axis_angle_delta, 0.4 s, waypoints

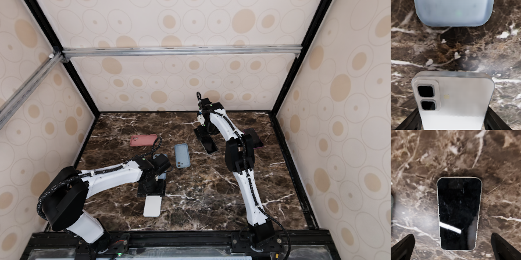R 499 -126 68, 16 7 -99, 41 -91 0, 94. L 184 123 52, -2 1 -100, 2 -100 -1, 71. Camera -133 -62 885, 64 0 -77, -1 -100 0

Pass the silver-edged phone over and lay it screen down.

right position: 1.0 0.1 -4.0; rotation: -0.20 0.72 -0.66 0.8; gripper: 9.5
left position: 0.2 -0.1 -2.8; rotation: 0.17 0.13 -0.98 0.5; gripper: 5.9
